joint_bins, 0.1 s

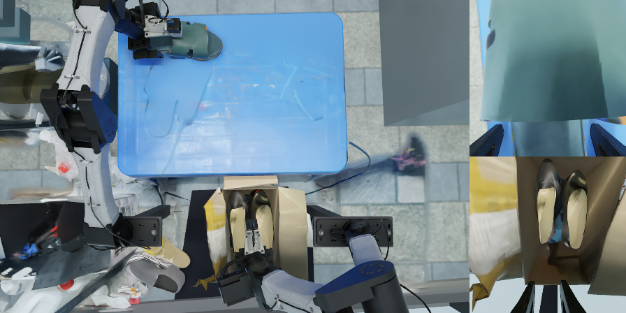R joints 108 107 44 -22 5 103, -72 -36 -58, 6 11 -99, 9 -99 -11, 27. L joints -4 151 137 -70 22 87, 525 212 19, 8 -38 -92, -99 2 -10, 90. Camera 157 -5 858, 5 1 -100, 0 -100 -1

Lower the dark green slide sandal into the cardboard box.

128 128 128 128 128 128 77 128 128 127 128 128 127 140
